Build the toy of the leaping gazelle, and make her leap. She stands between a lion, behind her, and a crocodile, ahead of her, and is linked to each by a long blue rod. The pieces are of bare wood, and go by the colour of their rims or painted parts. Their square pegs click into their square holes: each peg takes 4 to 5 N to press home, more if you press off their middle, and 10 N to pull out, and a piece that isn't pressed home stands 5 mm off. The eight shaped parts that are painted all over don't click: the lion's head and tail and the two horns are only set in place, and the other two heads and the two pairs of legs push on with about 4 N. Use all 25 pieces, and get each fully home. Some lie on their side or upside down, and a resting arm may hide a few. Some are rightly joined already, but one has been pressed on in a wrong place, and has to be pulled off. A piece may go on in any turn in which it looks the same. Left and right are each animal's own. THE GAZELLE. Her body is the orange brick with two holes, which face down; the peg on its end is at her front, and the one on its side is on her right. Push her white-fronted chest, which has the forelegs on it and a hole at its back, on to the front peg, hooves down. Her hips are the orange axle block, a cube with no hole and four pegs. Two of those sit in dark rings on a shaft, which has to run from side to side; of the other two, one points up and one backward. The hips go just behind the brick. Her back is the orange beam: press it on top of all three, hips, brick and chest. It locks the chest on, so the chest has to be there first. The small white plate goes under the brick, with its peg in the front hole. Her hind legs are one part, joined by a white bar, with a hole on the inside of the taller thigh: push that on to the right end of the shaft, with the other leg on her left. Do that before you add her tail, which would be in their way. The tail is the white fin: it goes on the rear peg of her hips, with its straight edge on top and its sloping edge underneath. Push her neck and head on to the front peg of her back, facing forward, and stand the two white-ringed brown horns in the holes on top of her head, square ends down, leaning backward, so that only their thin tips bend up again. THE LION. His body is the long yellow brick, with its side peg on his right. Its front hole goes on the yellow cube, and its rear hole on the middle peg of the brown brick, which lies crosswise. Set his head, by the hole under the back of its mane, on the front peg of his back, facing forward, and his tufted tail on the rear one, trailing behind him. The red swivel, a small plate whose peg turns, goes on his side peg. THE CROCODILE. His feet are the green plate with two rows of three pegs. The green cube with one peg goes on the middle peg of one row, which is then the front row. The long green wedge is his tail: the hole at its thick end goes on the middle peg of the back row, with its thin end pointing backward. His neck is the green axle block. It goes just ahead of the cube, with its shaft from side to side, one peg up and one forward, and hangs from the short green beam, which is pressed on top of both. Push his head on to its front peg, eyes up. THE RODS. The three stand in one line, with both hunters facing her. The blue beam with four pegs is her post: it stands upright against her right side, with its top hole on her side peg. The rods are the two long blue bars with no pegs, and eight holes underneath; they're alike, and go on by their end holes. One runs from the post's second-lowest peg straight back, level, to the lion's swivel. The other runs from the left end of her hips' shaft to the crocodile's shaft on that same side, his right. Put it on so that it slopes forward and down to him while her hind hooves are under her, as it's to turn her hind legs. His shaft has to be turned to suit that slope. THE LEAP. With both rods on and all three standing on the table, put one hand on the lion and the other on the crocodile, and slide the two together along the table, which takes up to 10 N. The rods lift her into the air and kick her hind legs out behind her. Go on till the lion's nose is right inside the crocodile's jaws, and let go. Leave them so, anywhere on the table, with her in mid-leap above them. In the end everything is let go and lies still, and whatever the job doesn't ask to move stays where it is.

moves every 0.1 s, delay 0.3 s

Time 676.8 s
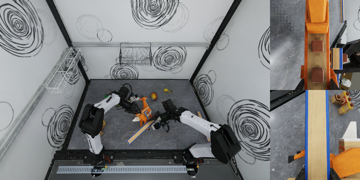C550 R526691332420560490450445567031 L510688350578557476551419472032

hold
R501506501497500498490 L504492499501501496490
R502511502495500497490 L507484498502502492490
R503515501494501495490 L511476496502503488490
R504518501493502493490 L515468495503505484490
R507521500493503491490 L518459493503506479490
R509525499492504489490 L522450491504508475490
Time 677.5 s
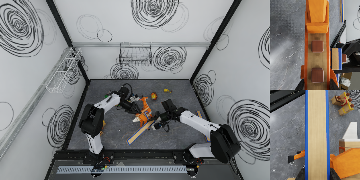C550 R526691331420559488450446568031 L510688349578557475551418472032

R509525499492504489490 L521451491504508476490
R509524499493504489490 L519452492504507477490
R509524499493504489490 L519452492504507477490
R509524499493504489490 L519453492504507477490
